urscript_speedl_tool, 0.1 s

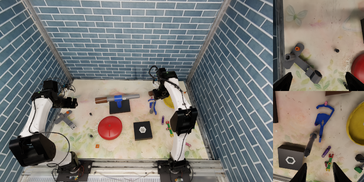R 166 708 500, -6 99 9, 95 3 30, 45. L -435 699 438, 1 92 40, 100 -1 0, 92. Camera 899, 1 78 63, 100 -2 0

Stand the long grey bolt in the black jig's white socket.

speedl(in_tool([0.018, -0.034, 0.034, 0.00, -0.07, -0.08]), a=5) # right
rq_move(132) # right
speedl(in_tool([0.000, 0.000, 0.000, 0.00, 0.00, 0.00]), a=5) # left
rq_move(0) # left
